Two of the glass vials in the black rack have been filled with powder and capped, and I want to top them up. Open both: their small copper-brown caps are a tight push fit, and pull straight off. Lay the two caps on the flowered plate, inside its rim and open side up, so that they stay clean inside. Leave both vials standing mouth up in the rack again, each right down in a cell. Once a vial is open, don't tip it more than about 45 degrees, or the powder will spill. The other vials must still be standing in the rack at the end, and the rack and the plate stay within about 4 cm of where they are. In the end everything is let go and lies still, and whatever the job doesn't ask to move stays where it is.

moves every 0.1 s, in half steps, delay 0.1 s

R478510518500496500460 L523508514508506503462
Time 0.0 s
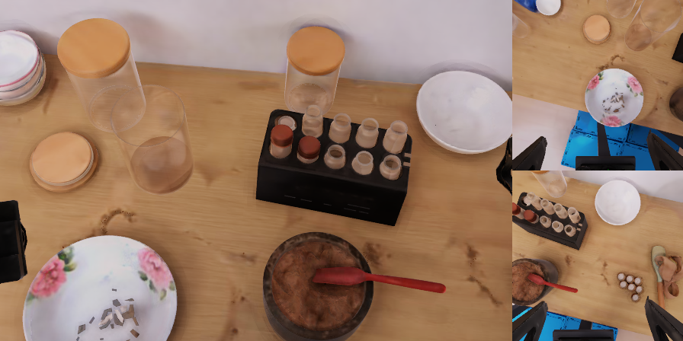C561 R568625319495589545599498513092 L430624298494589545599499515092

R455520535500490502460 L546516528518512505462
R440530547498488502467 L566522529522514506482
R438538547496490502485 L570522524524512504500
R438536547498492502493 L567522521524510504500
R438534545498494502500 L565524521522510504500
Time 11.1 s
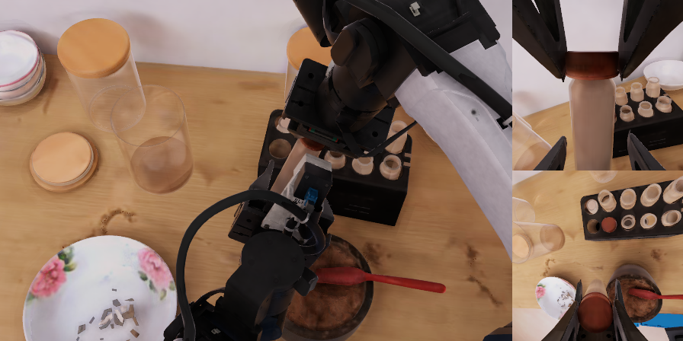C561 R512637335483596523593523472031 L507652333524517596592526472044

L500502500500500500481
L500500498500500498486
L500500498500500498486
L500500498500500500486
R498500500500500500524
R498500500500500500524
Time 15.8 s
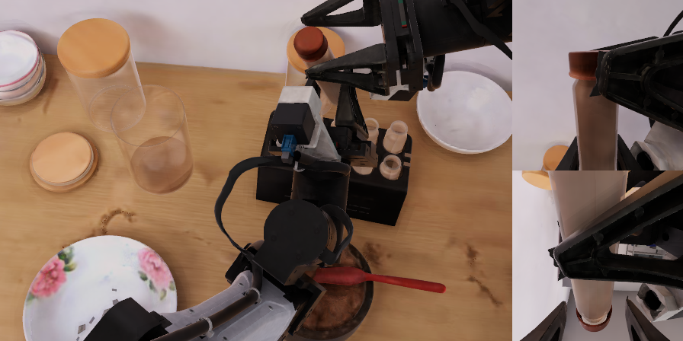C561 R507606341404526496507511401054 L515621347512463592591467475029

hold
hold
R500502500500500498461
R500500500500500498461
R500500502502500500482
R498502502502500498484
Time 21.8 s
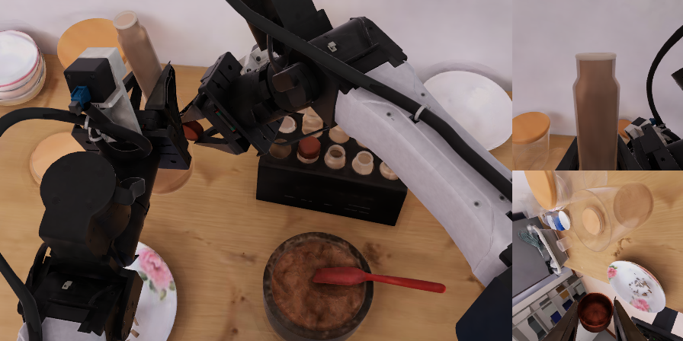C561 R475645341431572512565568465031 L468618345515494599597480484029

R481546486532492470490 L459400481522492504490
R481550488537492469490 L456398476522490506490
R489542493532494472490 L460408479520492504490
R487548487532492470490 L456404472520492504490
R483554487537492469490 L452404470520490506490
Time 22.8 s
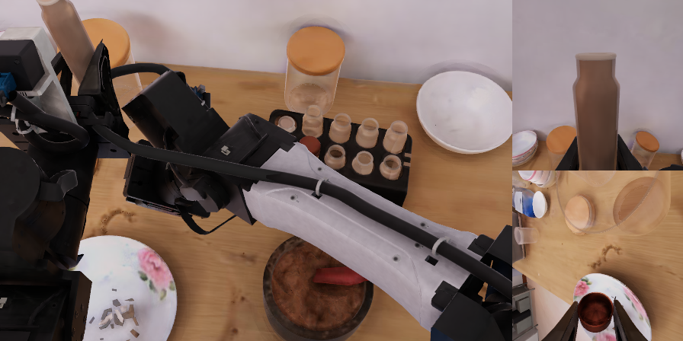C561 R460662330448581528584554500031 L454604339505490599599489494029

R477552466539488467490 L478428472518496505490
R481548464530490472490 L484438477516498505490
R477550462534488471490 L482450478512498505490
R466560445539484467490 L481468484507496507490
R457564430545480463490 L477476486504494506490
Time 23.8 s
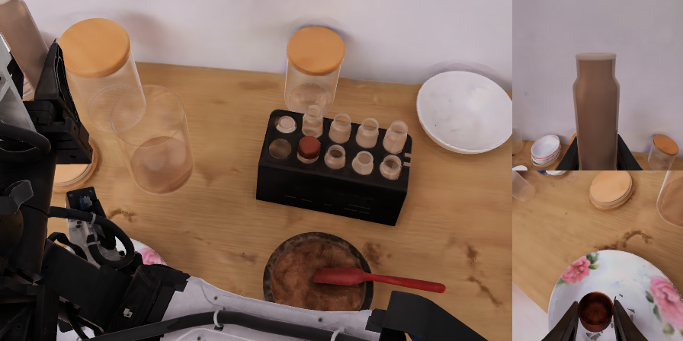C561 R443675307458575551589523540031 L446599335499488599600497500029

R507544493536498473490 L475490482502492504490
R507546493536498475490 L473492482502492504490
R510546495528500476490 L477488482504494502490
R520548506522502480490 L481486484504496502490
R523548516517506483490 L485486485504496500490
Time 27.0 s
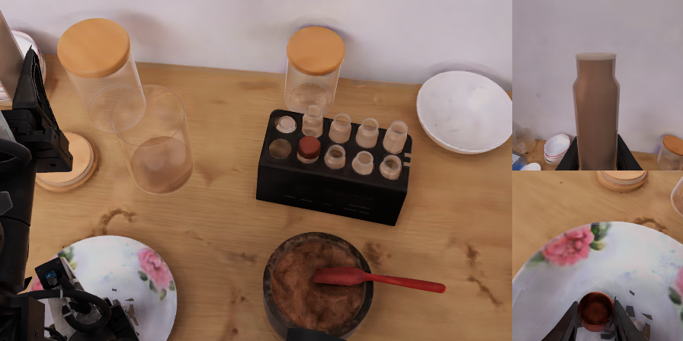C561 R440692303467568566588497547031 L442598332495487599600500505029

R490504503
R492502501
R494498502
R494494502
R494496502
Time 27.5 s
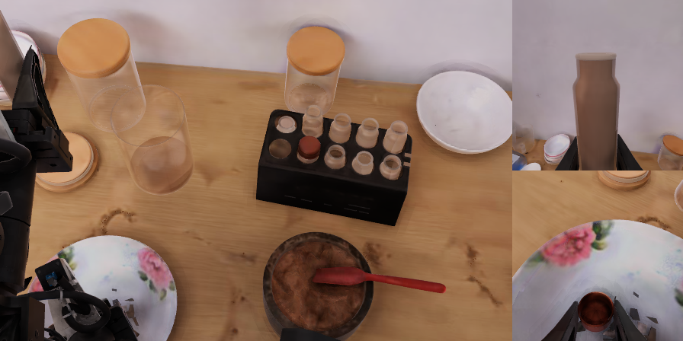C561 R439693303467567566588497547031 L442598332495487599600500505029

R494496502
R494496502
R494494502
R494494502
R494492502
R494492502
R494494502
R496494502
hold
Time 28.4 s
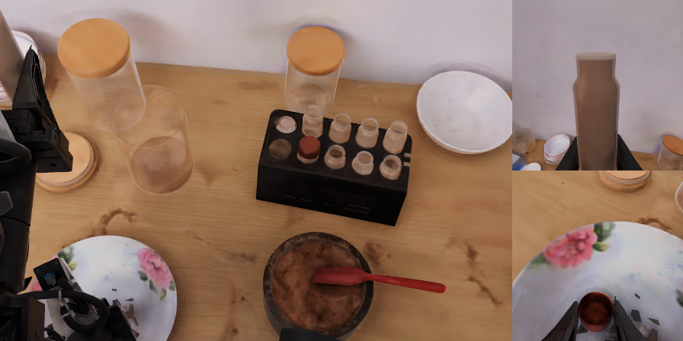C561 R438693303466567566588498547031 L442598332495487599600500505029

hold
R500500500500500500516
R500500500500500500516
R500500500500500500512
hold
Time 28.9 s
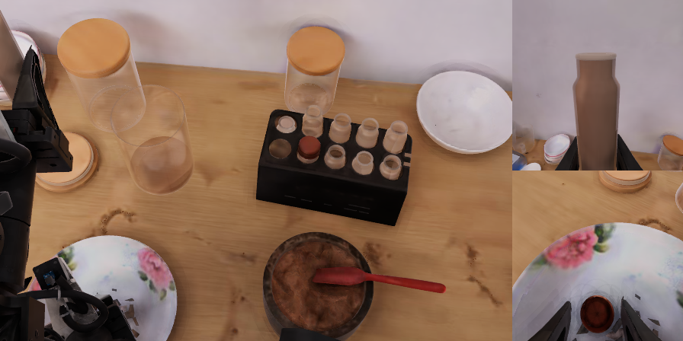C561 R438692303466567566588498547046 L442598332495487599600500505029

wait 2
R498470498500500504500
R494440494500500506500
R493412491501500510500
R491408491503502514500
R506392502501504514500 L496502500498500500490
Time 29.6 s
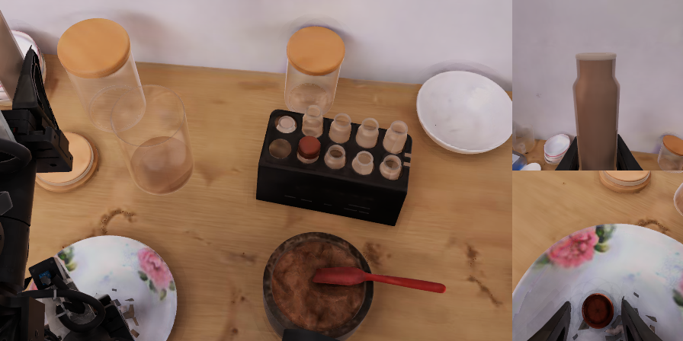C561 R438690302467568566588497547046 L442598332495487599600500505029

R523384514497506512500 L492504499
R544392532493508511508 L486510501494500502490
R555402545489510513508 L484516503492502501490
R570420558483512509500 L484518505490504503490
R557450541486510505500 L492512505494504502490
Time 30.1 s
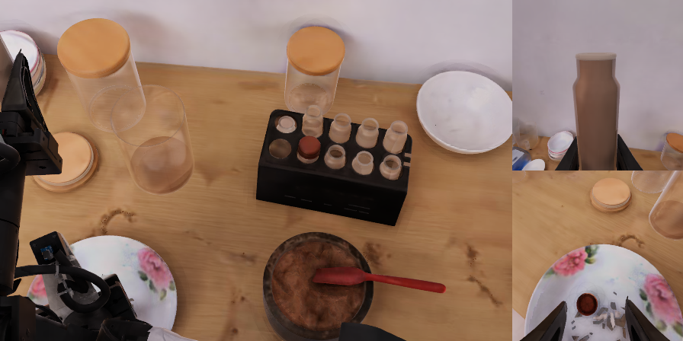C561 R444676305469569565590499544054 L439600332494489599600500506029

R556458531484508503500 L497518510494504504490
R562456523480506502500 L497524512494504504490
R568440532480508504500 L493530513494504504490
R569418538481512509500 L499544514494504506490
R566412533481512511500 L507554517494504506490
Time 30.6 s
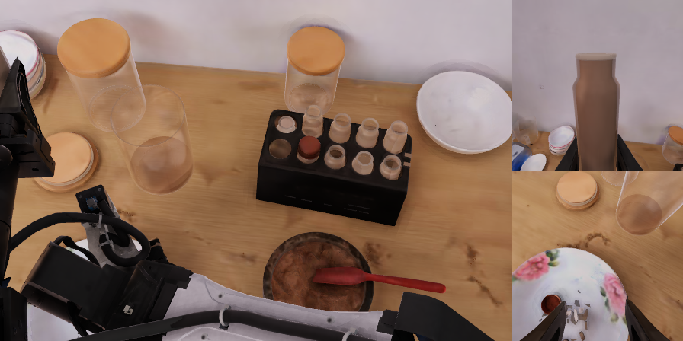C561 R457672313478577559593497538054 L437604334496493600600500504029

R556414527483510513500 L511558517492504505490
R556410527485512513500 L521564516492504505490
R556408527485512513500 L531566513494504506490
R556404529485514513500 L541570513494504506490
R539422519491510515500 L531552511494502506490
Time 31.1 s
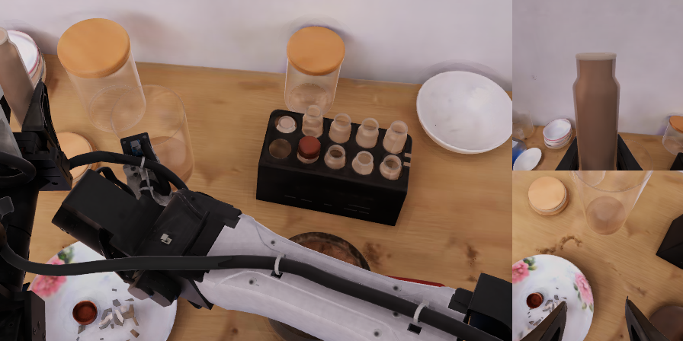C561 R469661319486584552596498530054 L439616336499496600600501501029

R539424515493510515500 L534554507494500506490
R547426510489510513500 L542556501498500506490
R555420516489512513500 L550568502496500506490
R553416520491514515500 L552576500494500506490
R551420514493514513500 L552574498493498507490
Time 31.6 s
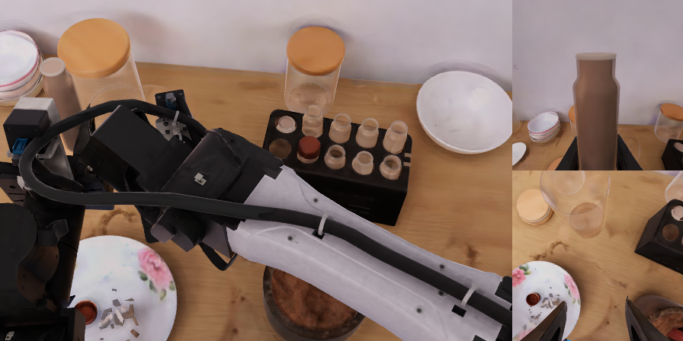C561 R478652324489587548598500522054 L448628337502497600600502498029

R547426510493512513500 L552568496493498507490
R546434508493512513500 L553568494493498507490
R546438508493512513500 L555564490496498506490
R544444506493512513500 L555564490496498506490
R542448501493512511500 L557564489495498508490
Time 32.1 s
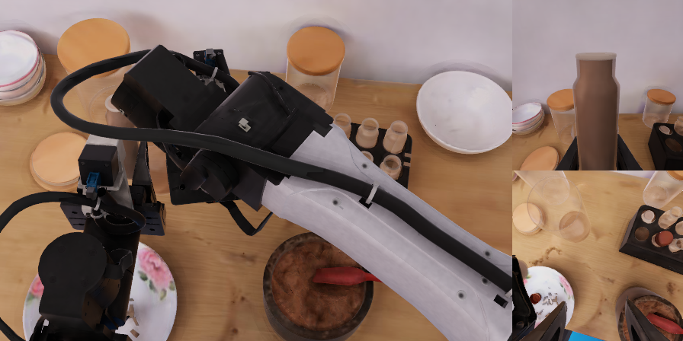C561 R486642328491589545599503514054 L461640335506498600600504494029

R542454499493512511500 L559562487495498508490
R538458499493512511500 L559560487495498508490
R536464499493514509500 L561556485495498508490
R532466497493514509500 L563552485495498508490
R530474496493514509500 L563548485497496510490
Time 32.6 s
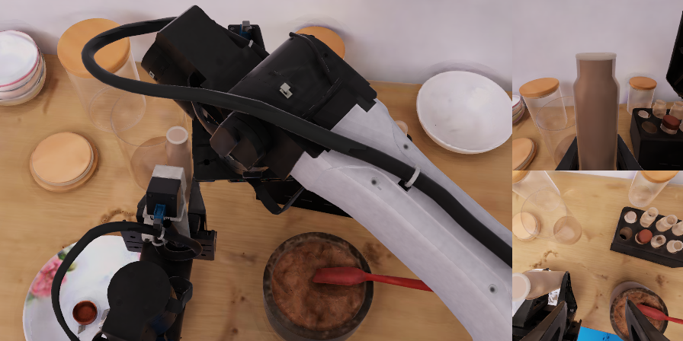C561 R492635329492590543600506507054 L475651333510499599599505490029

R526488498491514507500 L567540485499496510490
R522494498490514505500 L567534485499496510490
R516498497490514505500 L563524487499496510490
R512504499492512505500 L543508493502494506490
R508524499488514503500 L530494500506494504490
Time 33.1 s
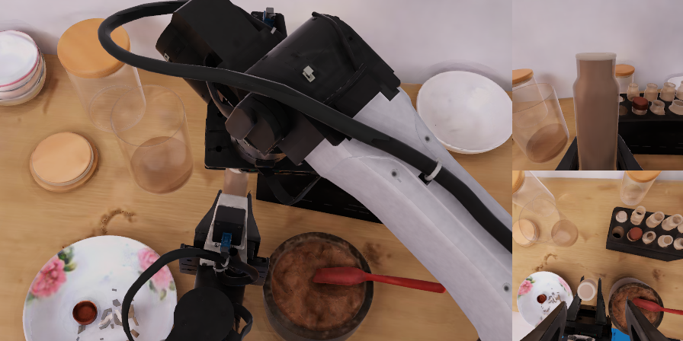C561 R495632329493591542600508499054 L490660329513501599599509487029

R506536498488516503500 L524486506508494503490
R506544500486516501500 L524488506506496502490
R506548498486512501500 L520488506
R506544496488508499500 L516486505
R508540495490506499500 L514486505
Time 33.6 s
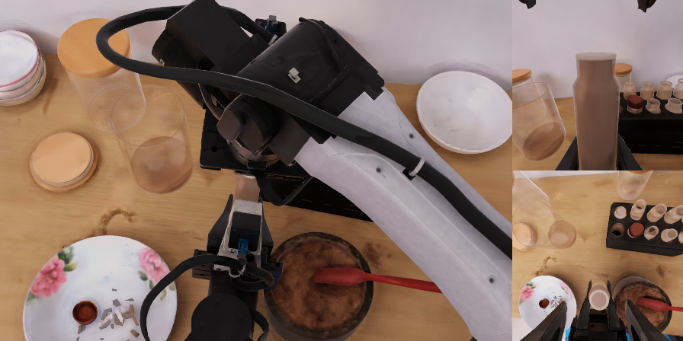C561 R494636330495591540599509493054 L492661328511500599599511489029

R511534493492504499500 L514486505
R513532491492504501500 L516486505
R513524489494502502500 L512490505
R515514489494502504500 L506494502
R515500489496502504500
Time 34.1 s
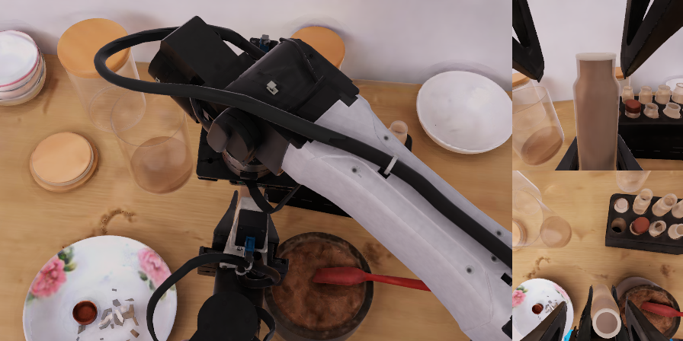C561 R494644330497593538599507492054 L494659329511498599599511490029

R515492487498502506500
R515490489498502506500
R517490487498502506500
R517488487498502506500
R517486487498502506500
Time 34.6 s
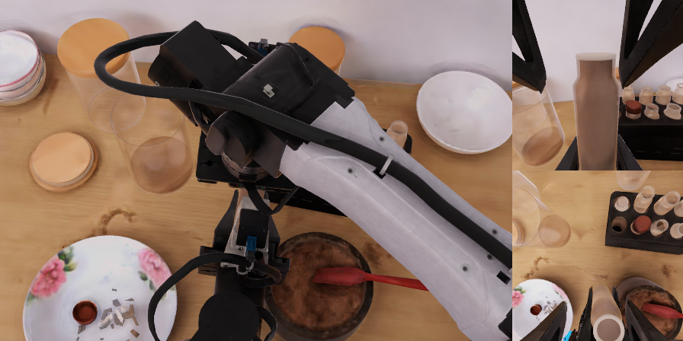C561 R494645330497593537599506492054 L494659329510498599599511490029

R513484491
R508490495
R504500496
R502508498
R502506498
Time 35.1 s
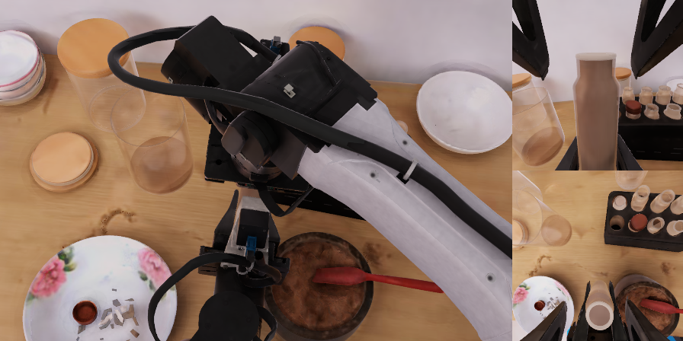C561 R495643329495593537599509491054 L494659329510498599599511490029

hold
hold
hold
R500500500500500498460
R500500500500500498460
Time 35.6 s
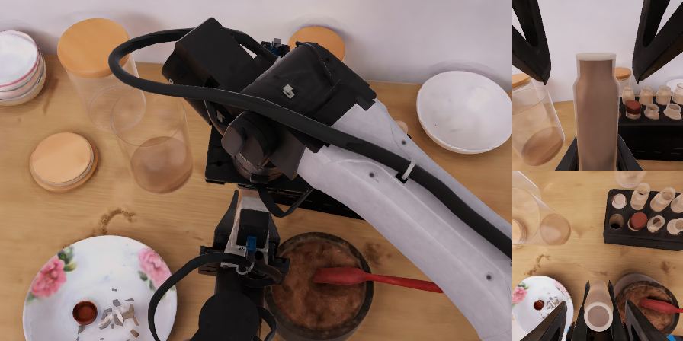C561 R495643329495593537599509491043 L494659329510498599599511490029

R500500500500500498478
R498500502500500500485
R498500502500500500485
R498500502500500500485
L500500500500500500526
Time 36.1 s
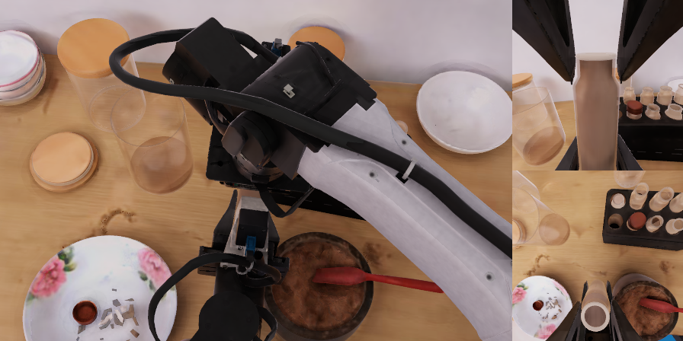C561 R496643329495593537599509490027 L493659329510498600599511491029

L500500500500500500526
L500502500500500500517
R496500502
R496500502
R496500502
R496500502 L498502474
R498500502 L496502448
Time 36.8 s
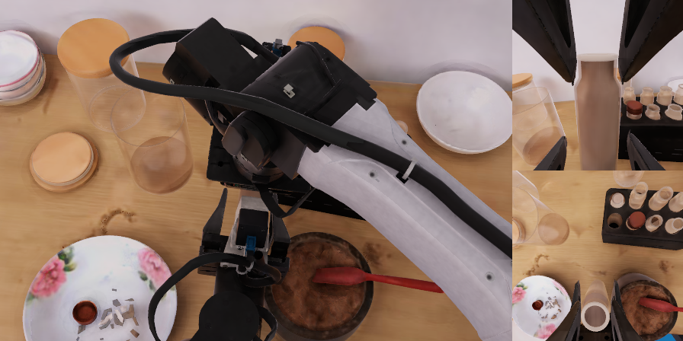C561 R496643329496593536599509490027 L494658329510498599599511490054

R506496523506486498490 L488506427
R513492541512472497490 L476502420
R524488556517460493490 L472500446500492500500
R532490553517452489490 L472502470498492502500
R535492545517448487490 L475504488498492502500
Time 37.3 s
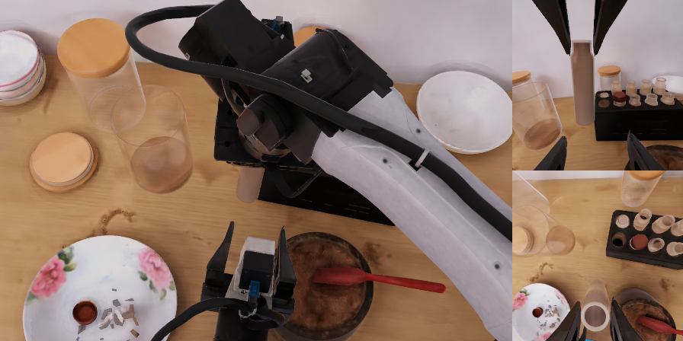C561 R497641337491590543599510500027 L495658317514498599599511487054

R533486541517446487490 L479504490498494502500
R533478537519444487490 L481508490498494502500
R531478537521444490490 L483508491498494502500
R529490534521444490490 L487506493
R528500532517448489490 L492500495
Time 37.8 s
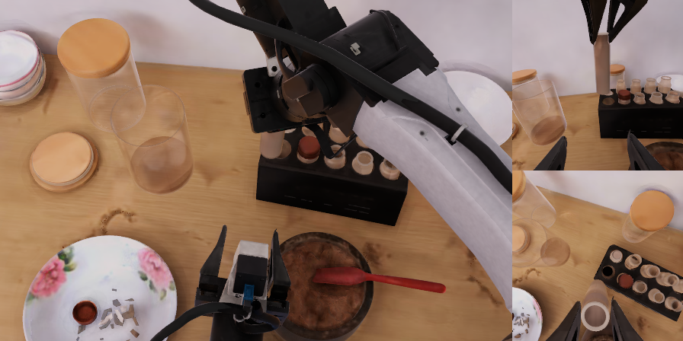C561 R502640350482584551596503528027 L493659316511498599599511489054

R519502514511460491490 L496500498
R510514501505470492490
R502524496498478496490
R504528496496484498490
R506530498496490500490
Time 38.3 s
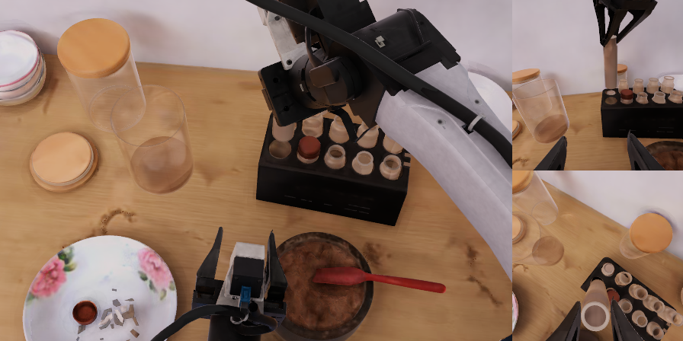C561 R505642355477582552590498544027 L492659316510498599599511490054

R504534496494492498490
R504534494494494498490
R502534496494494498490
R504540496492494497490
R504540498492494497490
